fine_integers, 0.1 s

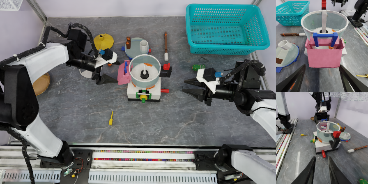R 248 -160 157, 29 91 -31, 96 -29 4, 30. L 338 114 107, -3 -84 -54, -100 5 -1, 84. Camera 5 -2 693, 38 3 -92, 1 -100 -3
24839,-15995,15652,-16736,-12875,-12545,3043,33834,11400,10698,15677,-16491,8693,8363

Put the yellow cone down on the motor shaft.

25257,-17963,16802,-19334,-11005,-13022,3078,33782,13417,12597,16258,-16084,8809,8382
